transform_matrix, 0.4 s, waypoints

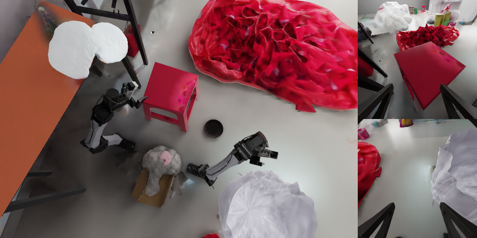R 201 -568 412, 7 -80 -59, -100 -5 -6, 91. L 285 185 493, 80 -46 -39, -50 -87 0, 91. Camera -24 -149 1514, 22 8 -97, 34 -94 0
right matrix: -0.018 -0.997 0.075 0.201 -0.597 -0.049 -0.801 -0.568 0.802 -0.059 -0.594 0.412; gripper: 0.091
left matrix: 0.335 -0.501 0.798 0.285 -0.191 -0.865 -0.463 0.185 0.923 0.002 -0.386 0.493; gripper: 0.091

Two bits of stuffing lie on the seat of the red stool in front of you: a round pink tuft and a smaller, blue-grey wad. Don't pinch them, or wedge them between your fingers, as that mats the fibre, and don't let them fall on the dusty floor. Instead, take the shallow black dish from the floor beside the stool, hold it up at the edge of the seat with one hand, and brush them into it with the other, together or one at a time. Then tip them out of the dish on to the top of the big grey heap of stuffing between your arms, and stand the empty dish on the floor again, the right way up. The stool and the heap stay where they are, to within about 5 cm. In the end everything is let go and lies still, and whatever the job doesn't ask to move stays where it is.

right matrix: -0.053 -0.994 -0.094 0.161 -0.550 0.107 -0.828 -0.597 0.833 0.008 -0.553 0.415; gripper: 0.092
left matrix: 0.338 -0.500 0.798 0.285 -0.188 -0.866 -0.463 0.185 0.922 0.006 -0.386 0.493; gripper: 0.092
